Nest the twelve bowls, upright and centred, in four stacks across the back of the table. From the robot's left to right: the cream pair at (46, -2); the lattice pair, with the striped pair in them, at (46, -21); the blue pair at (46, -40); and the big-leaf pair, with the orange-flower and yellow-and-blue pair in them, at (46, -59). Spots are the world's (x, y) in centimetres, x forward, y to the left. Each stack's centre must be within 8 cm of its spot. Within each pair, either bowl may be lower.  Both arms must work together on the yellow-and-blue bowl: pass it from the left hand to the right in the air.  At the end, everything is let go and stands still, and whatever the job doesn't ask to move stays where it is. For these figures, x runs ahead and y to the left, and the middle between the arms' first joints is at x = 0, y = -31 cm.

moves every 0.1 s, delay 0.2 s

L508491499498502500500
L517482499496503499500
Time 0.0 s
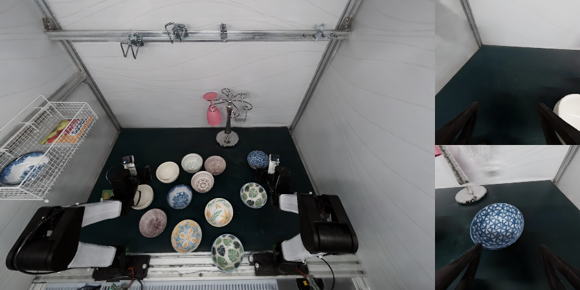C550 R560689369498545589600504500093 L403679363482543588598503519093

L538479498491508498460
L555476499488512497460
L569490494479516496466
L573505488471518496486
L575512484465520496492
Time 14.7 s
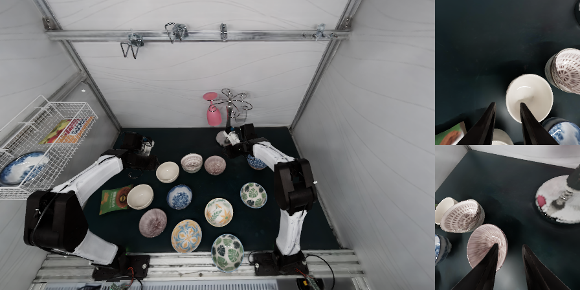C550 R507681384441571539574526562041 L424674365515590542599489489037

L549488503500526501500
L561486504500535500500
L564491502498540500500
L562495498496543501500
L562497495495544502500
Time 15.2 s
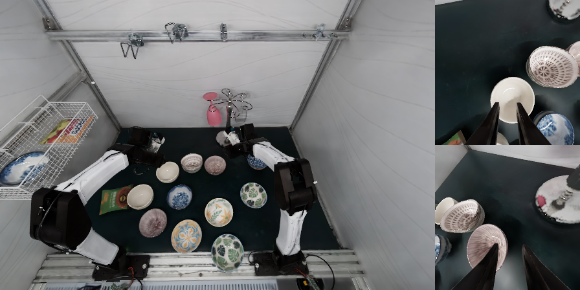C550 R507681384441571539574526562041 L437668366523589540593492465028

L564498493495545501500
L564499491495544501500
L560503489494539501500
L555505487494534501500
L542508487493524500500
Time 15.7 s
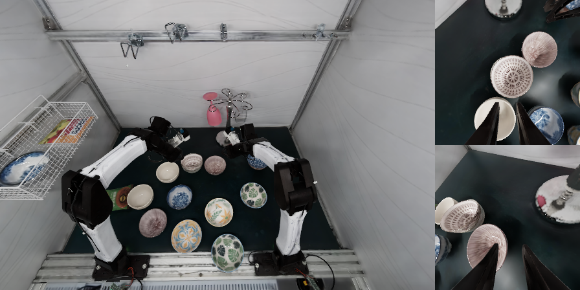C550 R507681384441571539574526562041 L459664368536590524565494424028

L532509487494516500500
L519509489494509500500
L512508492495505499500
L509507495495503499500
L509508496496503498500
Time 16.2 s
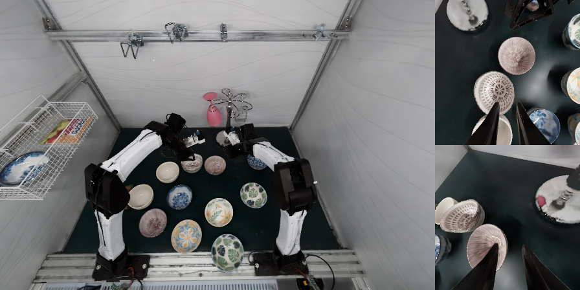C550 R507681384441571539574526562041 L471663366538591513545494411028

L509508496496503498500
L509508497496503498500
L508507497496502498500
L506505497498502499500
L504501497
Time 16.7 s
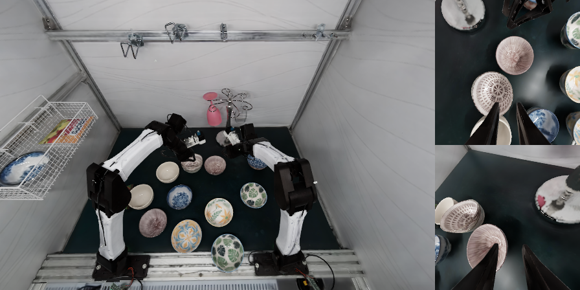C550 R507681384441571539574526562041 L471664365539592510543492410028

L502499499
hold
hold
hold
hold
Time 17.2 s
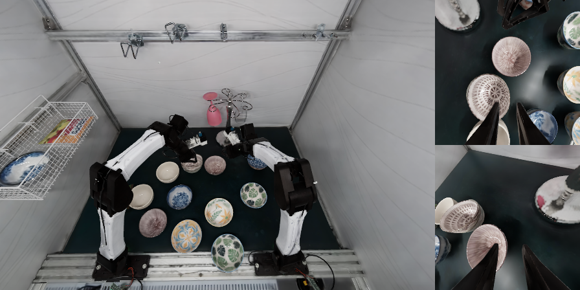C550 R507680384442571540574526562041 L473665364540591508542490410028

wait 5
L500506499500499500500
L501513498499500501500
L501522496
L501526496499500501500
L502527497
L502521499
L503515501
L502511502503499499500
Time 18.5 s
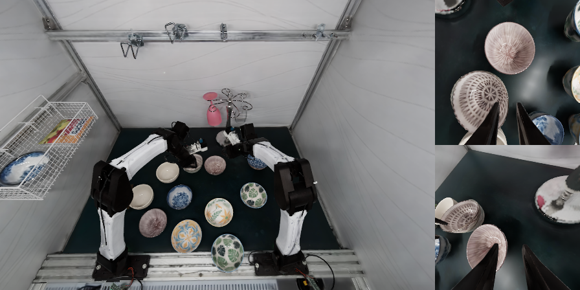C550 R507680384442571540574526562041 L473675362538592504542487410028

L502506502503499499500
L502503502
L502501501
hold
L501498499
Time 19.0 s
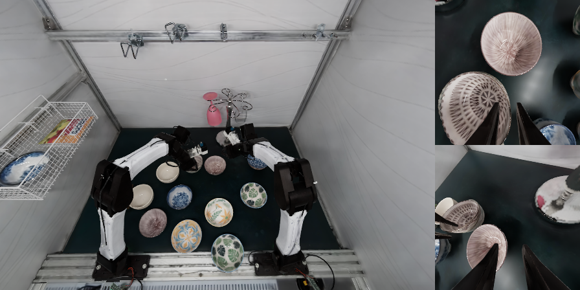C550 R507680384442571540574526562041 L473680362539592505541487410028

L501497499
L500497499
L500496499
L500495500
L499495500501499500492
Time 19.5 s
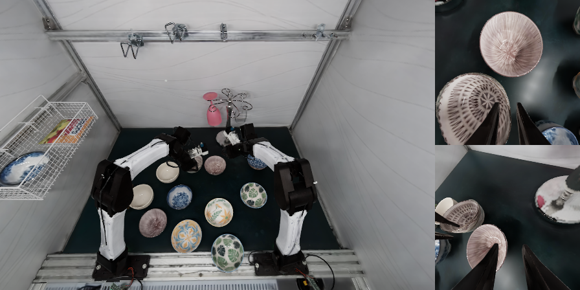C550 R507680384442571540574526562041 L473681362539592505541488410028

L499496501501499500492
L499498501
hold
hold
hold
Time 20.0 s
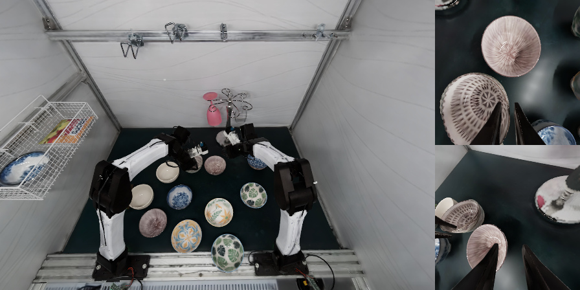C550 R507680384442571540574526562041 L473680362539592507542489410021

L499501500499500500494
L500501500499500500494
hold
hold
hold
hold
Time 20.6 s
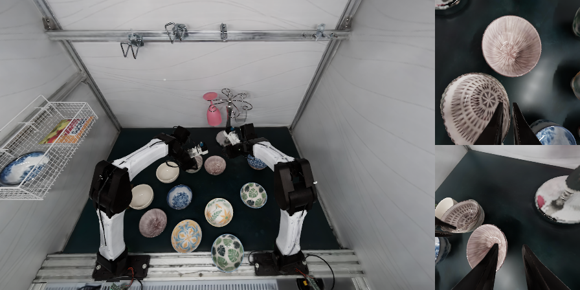C550 R507680384442571540574526562041 L473680362539592507542489410015

L500501500500500500485
L500501500500500500485
hold
hold
hold
hold
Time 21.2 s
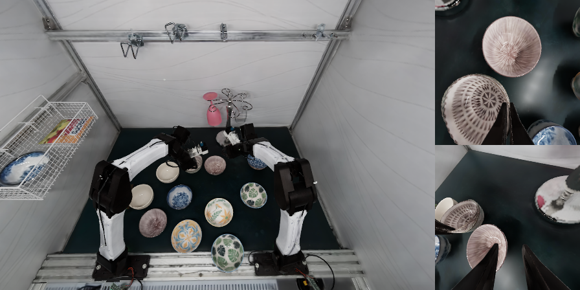C550 R507680384442571540574526562041 L473680362539592507542489410005

hold
L500500499502500501496
L500499499504500502496
L500501499512500503496
L500501500519500505496
L499503502521500505496
L499503507521499505496
L498502511518499504496
L498502513517498504496
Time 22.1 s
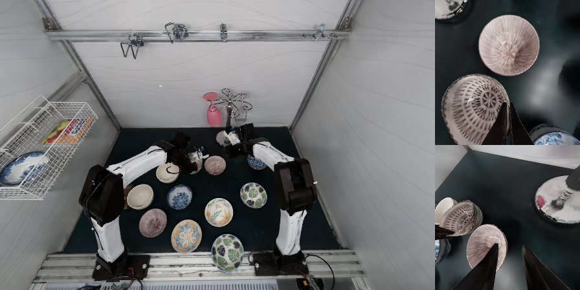C550 R507680384442571540574526562041 L474681359537591519541503409005

L498500515515498503496
L499500516514498503496
L499499515511499502496
L498498514509499501496
L499496511507500500496
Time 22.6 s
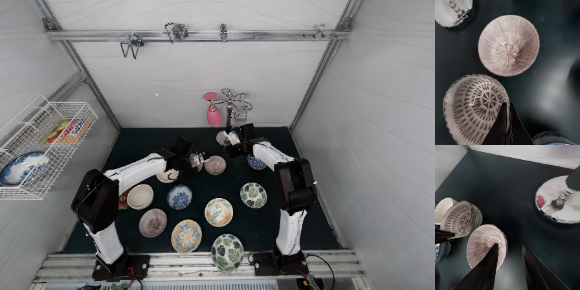C550 R507680384442571540574526562041 L474683359534589530541515410005

L501495510506500500496
L501495509506500500496
L501494508505501500496
L502495506504501499496
L502496503
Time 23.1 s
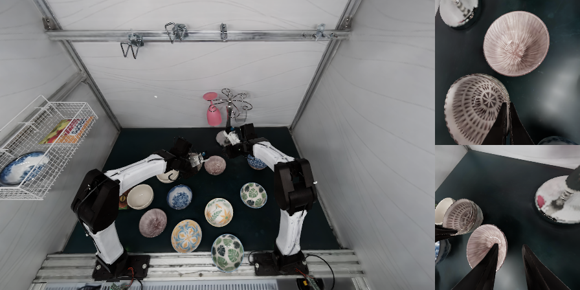C550 R507680384442571540574526562041 L473683361532588534541520411005

L501497502
L500498501
L500498500
L500498500
L500498500
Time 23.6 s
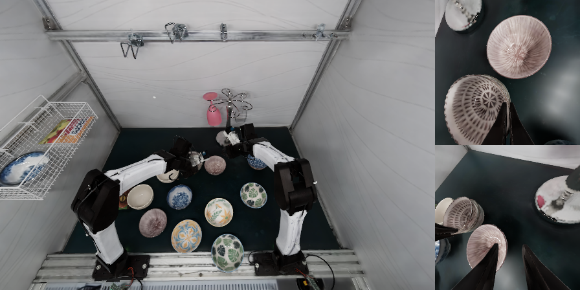C550 R507680384442571540574526562041 L474683362532587536541522411005

L500498500
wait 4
L501498499
L501498499500500500524
L501499499500500500524
L501486498500500500517
L501475496
L493464494497496500500
L485456493496492499500
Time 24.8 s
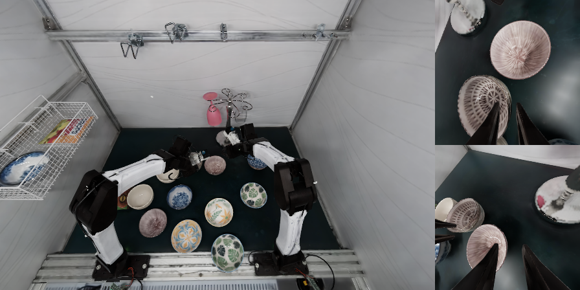C550 R507680384442571540574526562041 L474680362533586538541523412027

L463472492492481496513
L443492494488470494513
L433512496485463492507
L435525495483460491500
L442527495483459490500
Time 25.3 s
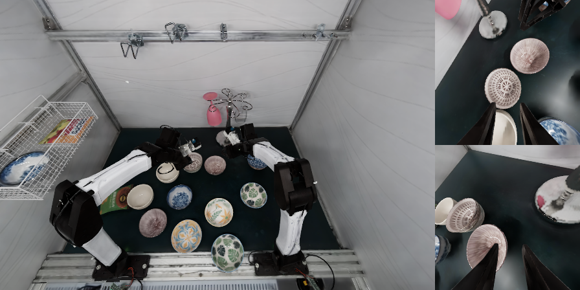C550 R507680384442571540574526562041 L464664363533583545557520421039

L446522498485458489500
L444517501488458489500
L442516503489459490500
L445517502490464491500
L449517501491469493500
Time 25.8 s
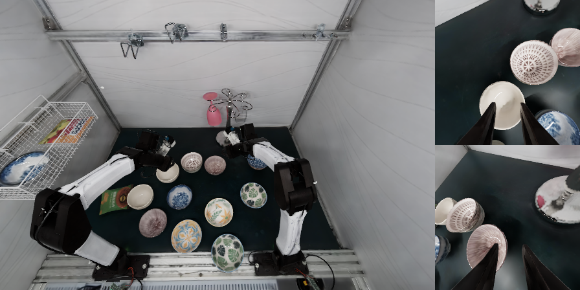C550 R507680384442571540574526562041 L442669364522587544590499456039

L462516499493478495500
L472513498495486497500
L485510497496492499500
L493508497496495500500
L498508497496497500500
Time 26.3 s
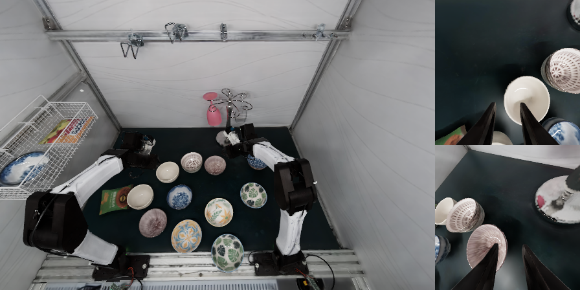C550 R507680384442571540574526562041 L425672366516588544598490486039

L498508497497498500500
L498508497497498500500
L499508497497498500500
L499508497497498500500
L499507497497498501500
L499507497497499501500
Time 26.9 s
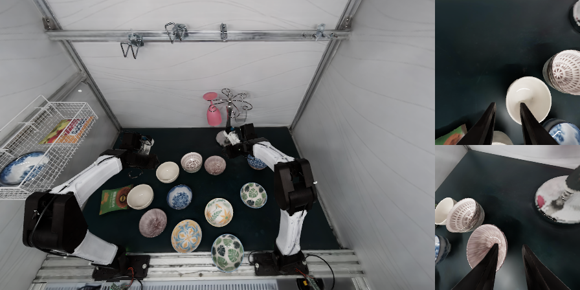C550 R507680384442571540574526562041 L424672366515588545599489488039

L499506497
L499506497
L499506497
L499506498
L500505498
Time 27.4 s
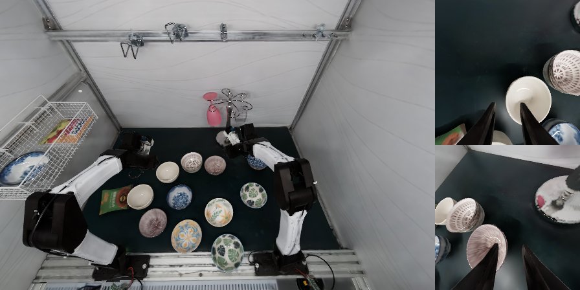C550 R507680384442571540574526562041 L424672366515588544599488489039

L500503499
hold
hold
hold
hold
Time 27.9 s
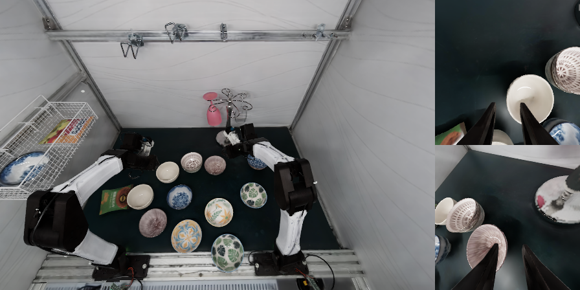C550 R507680384442571540574526562041 L424674365515590542599489489039

R497504501 L500508500
R493508502 L499516499
R489521500 L501530499
R487533497 L504536502
R488538495 L505530507504500500500
R492537495 L504519511505500499500
R494526499 L504504513507500499500
R496516501 L503496513507500499500
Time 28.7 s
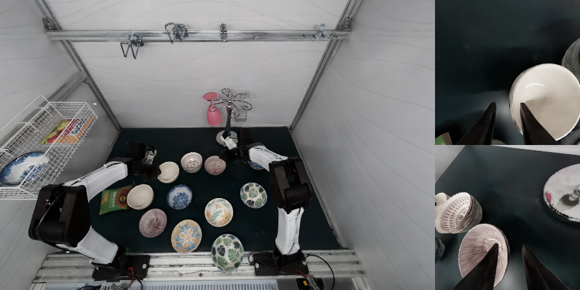C550 R503690383441571538573527563041 L424688362514592537599489490039

R497508502503500501495 L503494510506500499493
R498505501502500501495 L503495507504500499493
R499505499 L503496505503500499495
R499506498 L503496505503500499500
R499507497 L502497504
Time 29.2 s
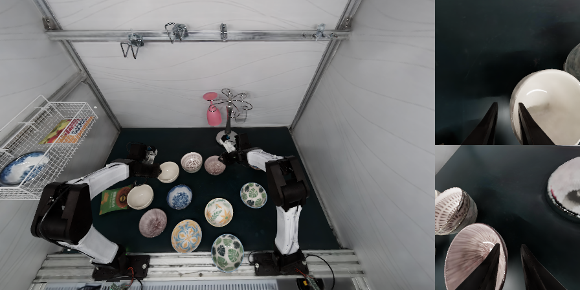C550 R502694383441570540573526563036 L424689364514590540599489490033

R499507496 L501497503
R499506496 L501498501
R499504497
hold
hold
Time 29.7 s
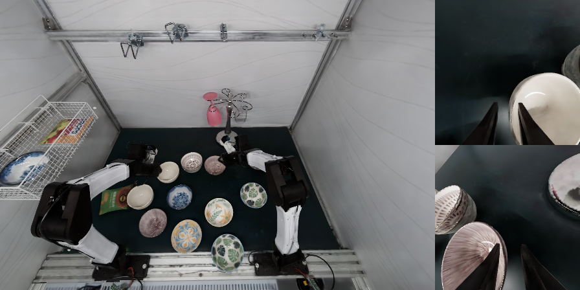C550 R502695383441570540573526563036 L424688365515589542599489490032

hold
R500500500500500499492 L500499500500500500491
R500500500500500499492 L500499500500500500491
R501500500500500499495 L500499500500500500495
hold
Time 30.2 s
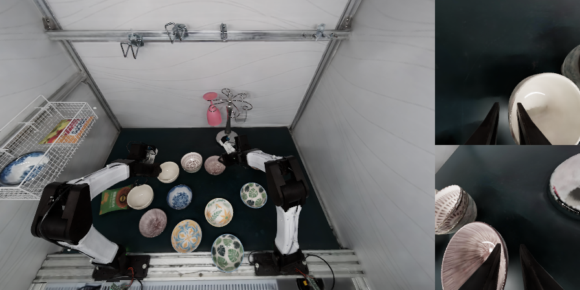C550 R501695382441570540573526563031 L424688365515589542599489490026

hold
hold
L499499500500500500495
L499499500500500500495
hold
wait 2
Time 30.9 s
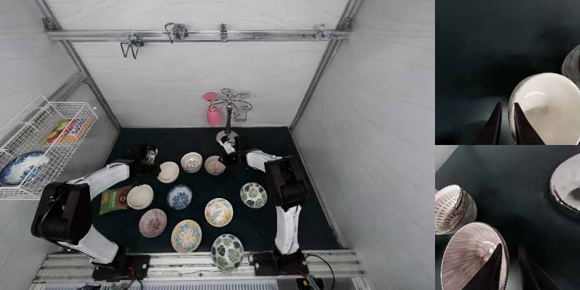C550 R501695382441570540573526563028 L424688365515589542599489490020

hold
R500499500499500500490 L499499500500500500480
R500499500499500500490 L500499500500500500480
R500499501500500501476 L500499500500500500494
R499498502501500501481 L500499500500500500495
R499498502501500501492 L499491500500500500495
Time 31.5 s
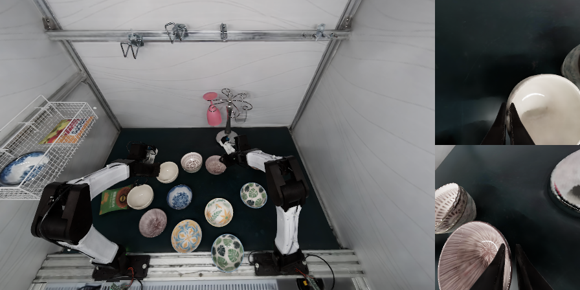C550 R502696382442571539574526562014 L425688365515589542599489490006

R499499502501500500492 L499483501
R500483501501500500492 L490473504500493500495
R499467499 L483465509502486500495
R497444495 L475466515504481500495
R493421492503500502492 L469472517505479499495
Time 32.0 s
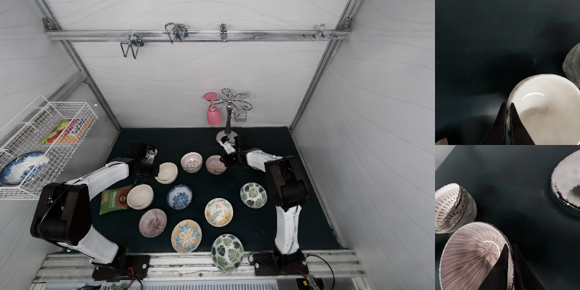C550 R502696382442572538574527562009 L423687364513591539599490492006

R480406489506499504492 L472481516504482499495
R468403485507498505492 L478487513503486499495
R455431482504499504492 L489489512503492499495
R451462479501500503492 L495491512503495499495
R461485483 L497493511503497499495
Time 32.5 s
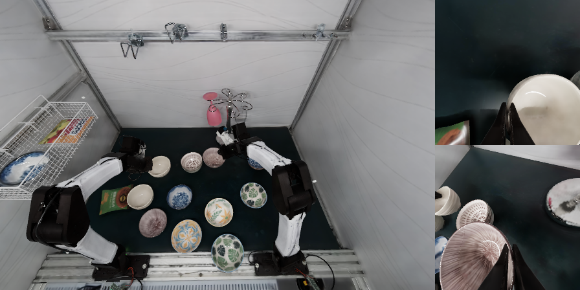C550 R497674380443572539574524563009 L414681367503591542599491511006

R473492490499502503492 L498493510503498499495
R487490499501503504492 L498494510503498498495
R495489505502503504492 L499494510504498498495
R496488505503503504492 L499495510503499499495
R496488505503502504492 L499497508
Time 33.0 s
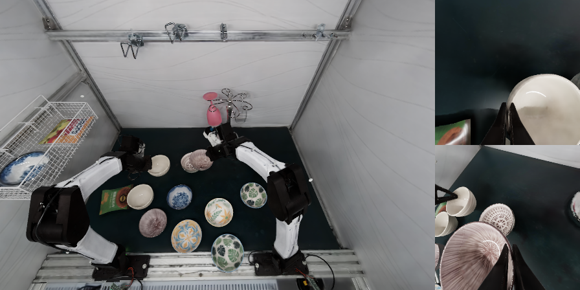C550 R484671373443574536573525564009 L414679367503591542599491513006

R495488505503501504492 L500498507
R496488505503501504492 L500499504
R495488504503500504492 L500500502
R496489504503500504492
R497490502502500503492
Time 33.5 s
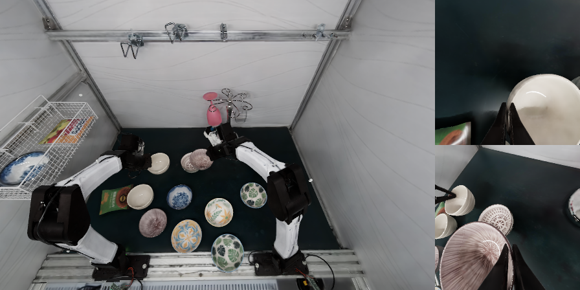C550 R484671374443573537574525562009 L413679369503590544598490514006

R497492501
R498493499
R498494499
R499494499
R499494499
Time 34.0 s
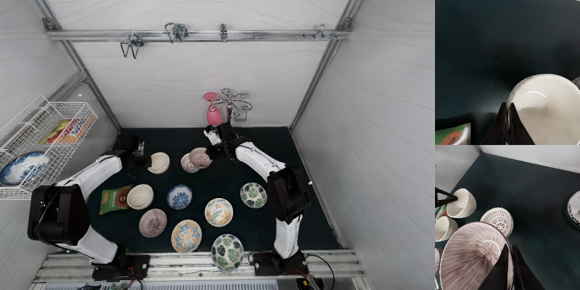C550 R484670375442572539574526562009 L413678370503590544598490514006

R500495500
R499495500
R500495500
R500496500
R500497499
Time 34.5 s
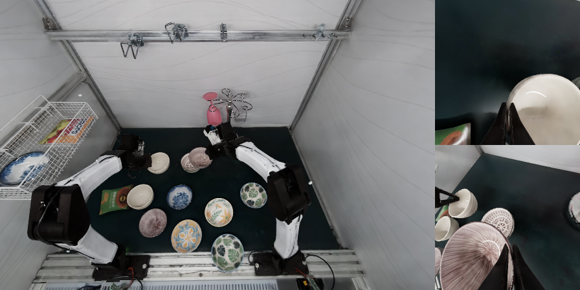C550 R483670375442571539574527562009 L413678370503590544598490514006

R500498499
R501498499
R501498500
R501498499
hold
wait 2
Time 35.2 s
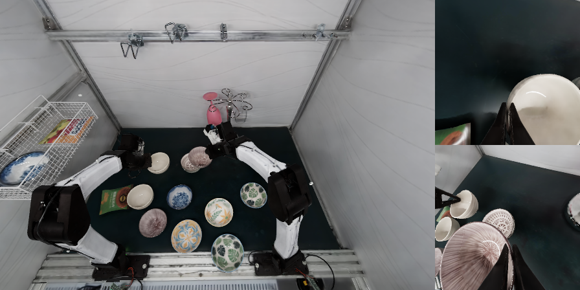C550 R483669375441571539573526563009 L413678370503590544598490514006

R500502500
R500502500
R495502506 L494500503
R489503512 L489501508
R476509526498500501492 L476501518
R464524537495500501492 L467499528500500501495
R467550530492500500492 L468503528
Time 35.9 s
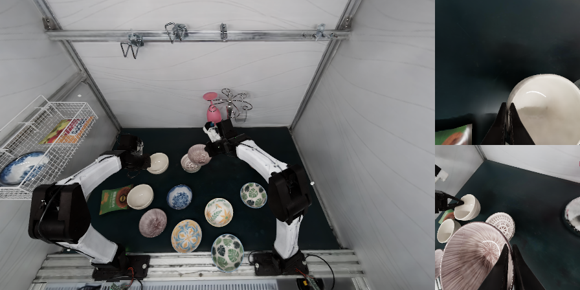C550 R482664378440568542573526563009 L411680370503590543598490515006

R476567516490500498492 L475510522
R488566502491500498492 L490516511500504500495
R492554501494500499492 L499516507500504499495
R494542500497499500492 L503510507502504499495
R494538501 L503507505503503500495
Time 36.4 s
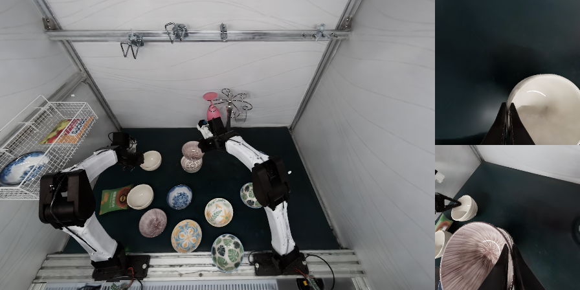C550 R473674387439569539573529562009 L399686378501591541598491518006

R494534500497499499492 L502505503502502500522
R495533499496499498492 L502505500500502500522
R496532498496500498492 L502504499499501500517
R497530497496499498492 L501505496
R497529497496499498492 L500492495
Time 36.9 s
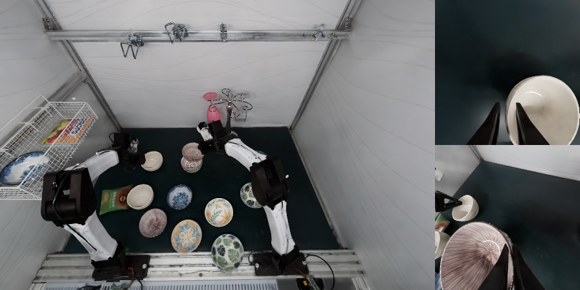C550 R472677388438568540572529563009 L400687381502589545598490515026

R497530497496499498492 L499478495
R497528496496500498492 L496457490
R498520496496500498492 L494440485
R499508498 L495449456498498500514
R502501501 L498464429498496500514
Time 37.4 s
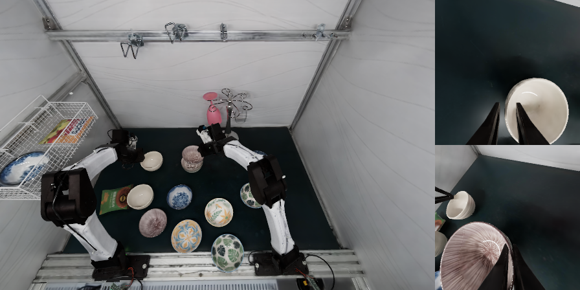C550 R471683387439569538572530562009 L399681382503589545598490515026

R505499503 L502486409496494500507
R504499503 L503500405495493499500
R503499502 L501505411496491499500
R503499502 L499506414496490500500
R503499502 L498508425497491500500
